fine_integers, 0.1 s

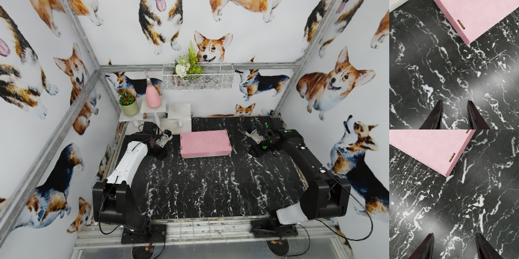R 336 -251 176, 34 26 -90, 56 -83 -3, 50. L 337 224 166, 31 -26 -92, -57 -82 4, 29. Camera -121 78 895, 65 -3 -76, -4 -100 0
33554,-25148,17597,-27951,-8504,-6183,5002,33717,22408,16578,27980,-8717,5687,2898

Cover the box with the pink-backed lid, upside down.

33840,-25434,17110,-28131,-8615,-6002,4872,33877,22784,17345,28119,-8853,6124,2962
